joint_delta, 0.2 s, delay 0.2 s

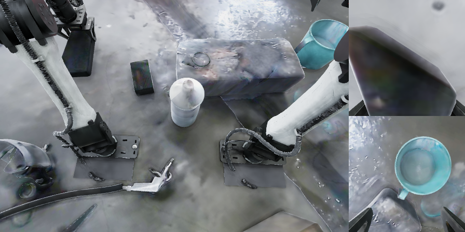R joints -22 106 106 -74 11 12, 362 -410 200, 18 -27 -94, -59 -80 12, 94. L joints 21 129 107 -71 0 18, 398 382 45, -3 -1 -100, 4 -100 1, 87. Camera -78 4 547, 33 3 -94, 4 -100 -1

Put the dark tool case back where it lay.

R500500500500500500501 L491523449569502482507
